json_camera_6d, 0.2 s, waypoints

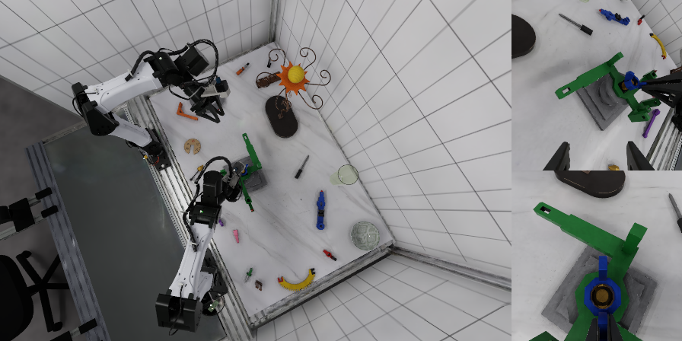R -69 23 835, 43 -45 78, 80 60 -10, 7. L -136 -199 782, 61 61 51, -23 75 -62, 46. Camera 976, 0 -17 -98
{"right": {"position": [-0.069, 0.023, 0.835], "rotation": [0.425, -0.666, -0.613, 0.796, 0.597, -0.097], "gripper": 0.007}, "left": {"position": [-0.136, -0.199, 0.782], "rotation": [0.757, -0.261, -0.599, -0.232, 0.750, -0.619], "gripper": 0.046}}

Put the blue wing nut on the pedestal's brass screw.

{"right": {"position": [-0.069, 0.023, 0.840], "rotation": [0.426, -0.664, -0.615, 0.798, 0.595, -0.089], "gripper": 0.000}, "left": {"position": [-0.136, -0.199, 0.782], "rotation": [0.756, -0.261, -0.600, -0.232, 0.750, -0.620], "gripper": 0.045}}
